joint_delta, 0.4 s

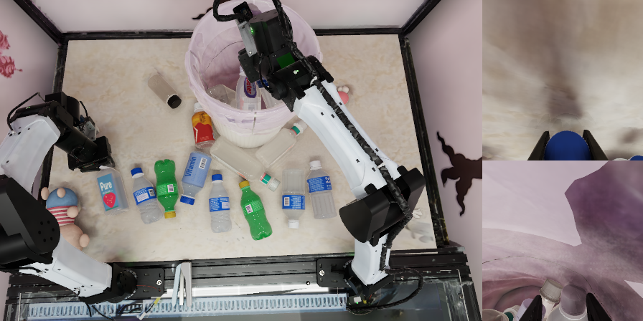R joints 30 127 121 -35 9 -7, 554 -53 200, 73 20 -65, 41 -89 19, 41. L joints 13 118 83 -67 2 -4, 320 374 25, -19 -6 -98, 31 -95 0, 30. Camera 155 -2 759, 22 -1 -98, -4 -100 1

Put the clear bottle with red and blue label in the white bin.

R501495503491500501499 L500501510473501499470
